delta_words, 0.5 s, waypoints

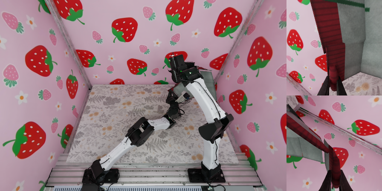R 299 469 594, 74 21 64, -13 -89 44, 12. L 192 681 607, -10 -24 97, 68 70 24, 12. Camera 896, -1 77 64, 100 1 0

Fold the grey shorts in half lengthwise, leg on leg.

R up 1 near 1 ccw 1 close 12 L left 2 up 22 near 3 tipaway 2 tipright 3 close 12
